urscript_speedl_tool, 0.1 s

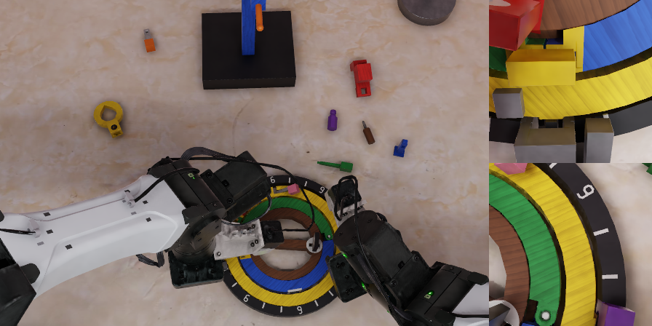R 145 814 213, -22 82 53, 92 -1 40, 0. L -64 815 190, -1 100 -3, 16 -3 -99, 29. Camera 845, 0 92 39, 100 0 0

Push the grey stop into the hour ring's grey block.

speedl(in_tool([0.000, 0.000, 0.000, 0.02, 0.02, 0.04]), a=5) # right
rq_move(255) # right
speedl(in_tool([0.000, 0.000, 0.000, 0.03, 0.02, 0.00]), a=5) # left
rq_move(207) # left
